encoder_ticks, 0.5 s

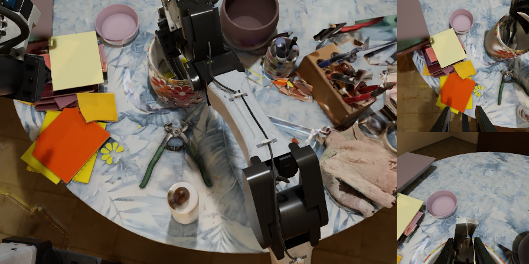R joints 32 127 103 -6 -8 -5, 527 105 174, 66 57 -49, 66 -75 0, 27. L joints 5 78 92 -75 4 5, 304 266 293, 50 -2 -87, -2 -100 1, 32. Camera 60 -55 870, 32 7 -94, 20 -98 0
2409,3492,3220,1982,1954,1994,27,2107,2933,3096,1195,2094,2106,32

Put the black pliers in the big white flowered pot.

2409,3473,3210,1979,1941,1995,0,2107,2933,3096,1195,2094,2106,32
